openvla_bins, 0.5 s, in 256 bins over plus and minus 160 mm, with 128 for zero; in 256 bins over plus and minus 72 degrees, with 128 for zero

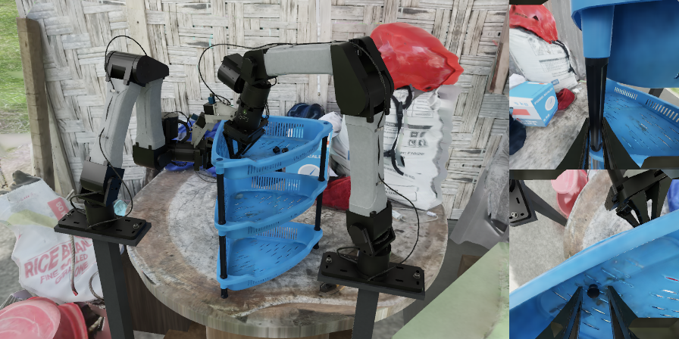R -39 -40 1169, -25 77 58, 50 -41 76, 36. L -68 -40 1328, 100 8 -1, -4 48 -88, 17. Camera 879, 0 -88 -48

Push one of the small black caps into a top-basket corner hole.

127 109 113 133 125 133 27 128 128 128 128 128 128 0
